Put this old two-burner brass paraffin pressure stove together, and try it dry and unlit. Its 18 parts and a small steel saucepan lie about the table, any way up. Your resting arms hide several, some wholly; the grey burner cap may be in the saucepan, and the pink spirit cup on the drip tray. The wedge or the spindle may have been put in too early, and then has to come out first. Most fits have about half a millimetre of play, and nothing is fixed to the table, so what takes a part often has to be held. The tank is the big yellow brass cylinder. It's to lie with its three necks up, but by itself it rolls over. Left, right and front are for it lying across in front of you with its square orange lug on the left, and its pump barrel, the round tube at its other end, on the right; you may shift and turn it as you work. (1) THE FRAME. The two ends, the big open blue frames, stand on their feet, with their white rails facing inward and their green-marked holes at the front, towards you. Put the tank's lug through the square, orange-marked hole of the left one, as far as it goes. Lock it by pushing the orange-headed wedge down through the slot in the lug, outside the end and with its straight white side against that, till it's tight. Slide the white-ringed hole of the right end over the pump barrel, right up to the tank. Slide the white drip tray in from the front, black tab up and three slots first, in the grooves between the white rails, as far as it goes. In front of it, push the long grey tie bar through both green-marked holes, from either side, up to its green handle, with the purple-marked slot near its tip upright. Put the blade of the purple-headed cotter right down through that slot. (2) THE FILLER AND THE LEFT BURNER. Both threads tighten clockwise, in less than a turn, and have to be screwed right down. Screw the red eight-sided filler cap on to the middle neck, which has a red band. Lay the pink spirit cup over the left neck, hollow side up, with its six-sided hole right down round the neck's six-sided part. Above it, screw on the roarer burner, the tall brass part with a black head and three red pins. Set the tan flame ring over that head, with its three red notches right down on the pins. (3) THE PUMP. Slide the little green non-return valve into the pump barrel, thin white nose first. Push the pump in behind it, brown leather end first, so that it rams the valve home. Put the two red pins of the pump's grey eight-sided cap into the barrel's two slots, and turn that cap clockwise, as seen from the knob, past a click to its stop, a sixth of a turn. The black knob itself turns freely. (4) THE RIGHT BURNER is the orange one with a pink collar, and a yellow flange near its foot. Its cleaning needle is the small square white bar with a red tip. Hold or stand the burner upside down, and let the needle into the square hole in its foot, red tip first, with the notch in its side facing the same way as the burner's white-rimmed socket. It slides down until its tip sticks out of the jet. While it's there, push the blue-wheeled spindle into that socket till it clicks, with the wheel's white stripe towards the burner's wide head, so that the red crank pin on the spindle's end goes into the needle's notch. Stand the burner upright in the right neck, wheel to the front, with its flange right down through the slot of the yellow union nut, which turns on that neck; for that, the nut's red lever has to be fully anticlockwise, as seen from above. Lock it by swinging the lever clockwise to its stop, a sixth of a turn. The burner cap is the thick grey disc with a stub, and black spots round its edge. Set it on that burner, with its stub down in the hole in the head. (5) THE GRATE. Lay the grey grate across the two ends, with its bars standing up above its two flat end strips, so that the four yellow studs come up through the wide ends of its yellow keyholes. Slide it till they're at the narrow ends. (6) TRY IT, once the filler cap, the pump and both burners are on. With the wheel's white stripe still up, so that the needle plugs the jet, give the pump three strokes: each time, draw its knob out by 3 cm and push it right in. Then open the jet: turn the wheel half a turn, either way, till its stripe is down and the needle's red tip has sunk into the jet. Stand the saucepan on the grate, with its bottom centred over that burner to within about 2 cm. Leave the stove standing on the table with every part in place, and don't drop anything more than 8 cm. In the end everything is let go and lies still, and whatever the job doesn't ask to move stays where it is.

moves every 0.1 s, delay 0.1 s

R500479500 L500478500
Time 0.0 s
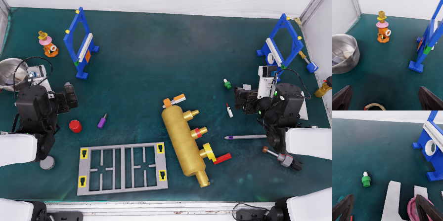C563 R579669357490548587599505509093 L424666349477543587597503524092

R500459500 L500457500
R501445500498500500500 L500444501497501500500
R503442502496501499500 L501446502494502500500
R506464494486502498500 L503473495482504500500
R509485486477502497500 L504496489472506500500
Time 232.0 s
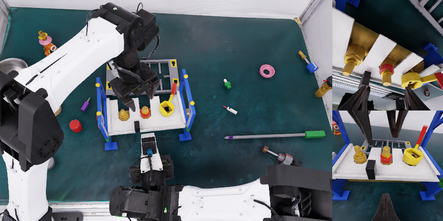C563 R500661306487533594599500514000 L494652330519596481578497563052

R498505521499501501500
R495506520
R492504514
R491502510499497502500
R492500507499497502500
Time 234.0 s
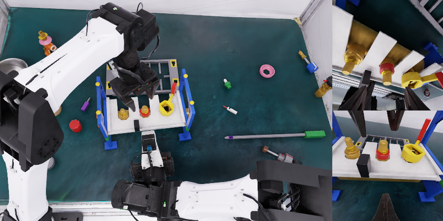C563 R501666309490535593599495513000 L494652330519596481578497563052

R495485497501500505500
R495485497501500505500
R495485497501500505500
R495486498501500505500
R497491498500500503500
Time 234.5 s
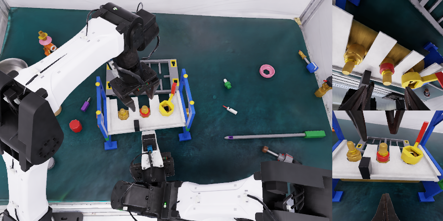C563 R501663308489534593599498512000 L494652330519596481578497563052

R499497499
hold
hold
hold
hold
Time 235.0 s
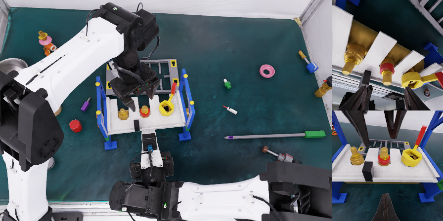C563 R500662308489534594599499512000 L494652330519596481578497563052

hold
R500479502500500500526
R501456505499501500526
R510439511499503501525
R520435516497505500507
R537450522495508495500
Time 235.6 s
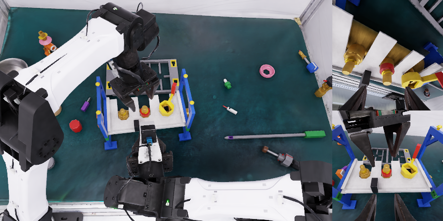C563 R500646309488532594599505511030 L494652330519596481578497563052

R546464526493509491500
R549481524492509491500
R547490521491509492500
R543494518491508494500
R527499511492505496500
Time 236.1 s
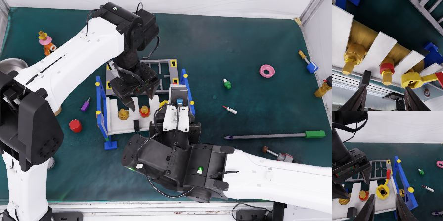C563 R516629319502536593600502496031 L494652330519596481578497563052

R528501510493506497500
R532502512492507498500
R539501515492509499500
R545501517492512501500
R544503514492512501500
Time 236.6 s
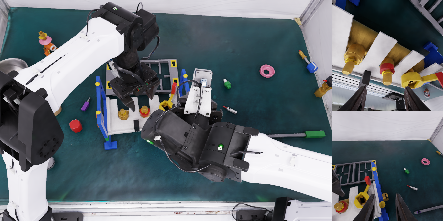C563 R530627325515542590599499484031 L494652330519596481578497563052

R543507513491511501500
R528508508492507501500
R528510506492508501500
R532513506492509502500
R539515508491512502500
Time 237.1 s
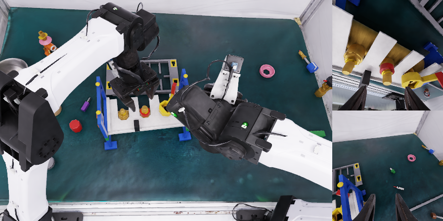C563 R544628330527548583595499470031 L494652330519596481578497563052

R545516508491514503500
R544520505490514503500
R542523503490513503500
R542526500490513503500
R542528498489514503500
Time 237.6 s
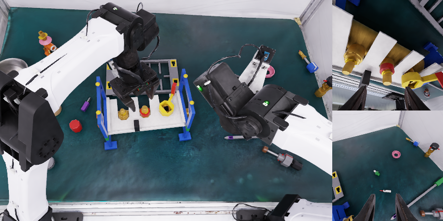C563 R562630334541555573587500451031 L494652330519596481578497563052

R538527497490513504500
R538528496490514505500
R538531495490514505500
R535530494491513505500
R534531493491514505500
